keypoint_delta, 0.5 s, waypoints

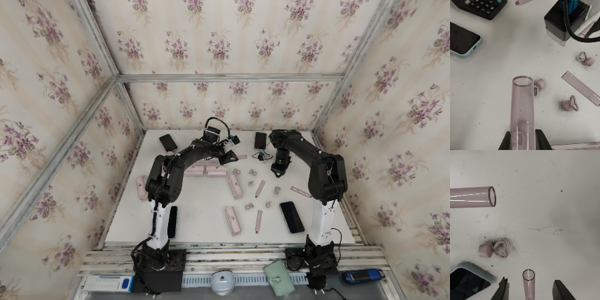R 281 788 501, 11 99 -7, 52 0 86, 39. L 62 749 566, 79 59 15, 25 -10 -96, 20. Camera 875, 1 77 63, 100 -1 0

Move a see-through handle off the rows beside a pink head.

R428509528478501509485501516 L414499381497493552489486539
